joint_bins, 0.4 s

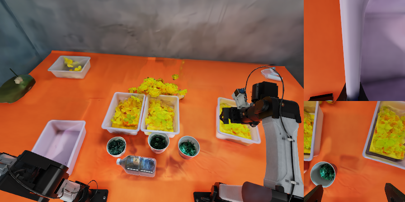R joints -13 78 99 -83 -7 -12, 282 -357 317, 48 1 -88, 1 -100 -1, 92. L joints 77 82 52 -60 11 -14, 82 526 79, 18 -4 -98, 98 1 18, 12. Camera -88 15 834, 66 -1 -75, 2 -100 3

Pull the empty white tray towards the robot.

128 128 128 128 128 128 255 141 127 126 127 128 141 24
